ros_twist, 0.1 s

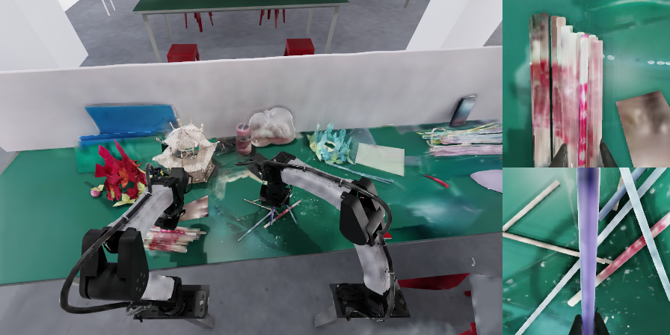R 300 -16 81, 3 -2 -100, -18 -98 1, 7. L 234 360 85, 3 38 -92, 99 -11 -1, 20. Camera -117 60 825, 63 1 -78, 0 -100 -1

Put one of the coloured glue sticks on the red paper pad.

right_twist: {linear: {x: -0.004, y: -0.004, z: -0.002}, angular: {x: 0.00, y: 0.00, z: 0.00}}
right_gripper: {position: 0.002}
left_twist: {linear: {x: 0.000, y: 0.000, z: 0.000}, angular: {x: 0.00, y: 0.00, z: 0.00}}
left_gripper: {position: 0.021}
